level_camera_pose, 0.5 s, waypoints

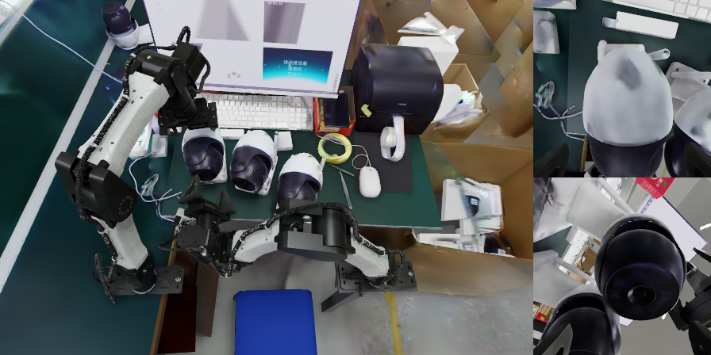R -143 747 371, -3 2 100, -60 -80 0, 93. L -180 667 496, 5 98 17, 99 -7 12, 94. Camera 887, 1 88 47, 100 -1 0
R464687343497502600440420500093 L455667374505598517599493512094

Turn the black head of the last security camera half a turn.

R462686341495502600442419498094 L455661378505596526599492513094
